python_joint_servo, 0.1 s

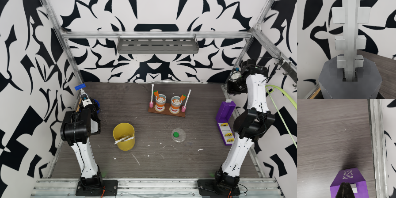R joints -17 123 134 -82 -3 -9, 455 -436 215, 34 -5 -94, -13 -99 0, 0. L joints 8 115 42 70 -19 -2, 474 442 112, 87 49 -9, 49 -87 0, 48. Camera -151 59 883, 64 -1 -77, -1 -100 1
right.servo_j([-0.301, 2.153, 2.345, -1.429, -0.056, -0.157])
right.gripper.move(0.000)
left.servo_j([0.147, 2.011, 0.725, 1.230, -0.339, -0.035])
left.gripper.move(0.048)

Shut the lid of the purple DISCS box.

left.gripper.move(0.005)
